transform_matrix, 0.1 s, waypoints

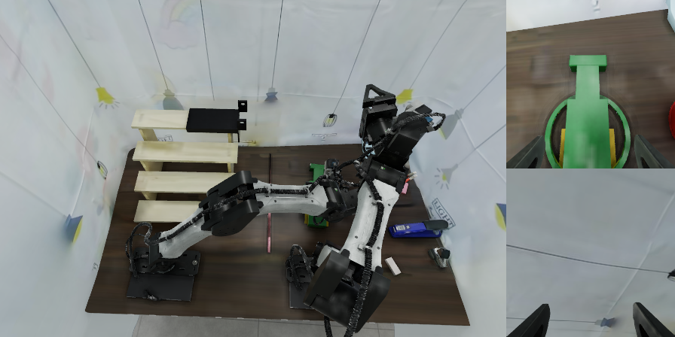R 350 -302 353, 99 10 -5, -3 -23 -97, 75. L 239 -239 74, 71 -6 -71, -8 -100 0, 80. Camera -166 -42 855, 51 3 -86, 6 -100 0
right matrix: 0.106 -0.030 0.994 0.350 -0.968 -0.234 0.096 -0.302 0.230 -0.972 -0.054 0.353; gripper: 0.075
left matrix: 0.703 -0.083 0.706 0.239 -0.062 -0.997 -0.055 -0.239 0.708 -0.005 -0.706 0.074; gripper: 0.080

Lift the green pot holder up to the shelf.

right matrix: 0.112 -0.040 0.993 0.350 -0.966 -0.241 0.100 -0.302 0.235 -0.970 -0.066 0.353; gripper: 0.074
left matrix: 0.709 -0.083 0.700 0.244 -0.068 -0.996 -0.050 -0.238 0.702 -0.012 -0.712 0.044
